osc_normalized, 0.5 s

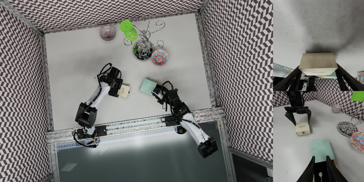R 210 -151 111, 57 62 -53, 76 -65 6, 28. L 261 77 42, -16 -26 -95, 91 -42 -4, 79. Camera 82 -18 1495, 10 -1 -99, -14 -99 0

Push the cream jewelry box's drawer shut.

[-0.032, -0.442, -0.085, -0.021, 0.010, 0.034, 0.40, 0.005, -0.004, -0.048, 0.005, 0.002, 0.008, -0.56]
